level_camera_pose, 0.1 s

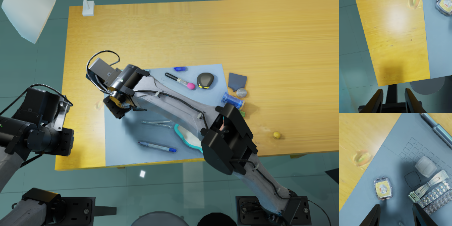R -127 784 309, -17 96 23, 76 -2 65, 47. L -276 734 174, 2 98 18, 99 0 -12, 33. Camera 839, 1 94 33, 100 -1 0
R468696327483596523576498565047 L431683293502598518599500488033

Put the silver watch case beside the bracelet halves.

R463697326478595522570500572048 L431683293502598518599500488034
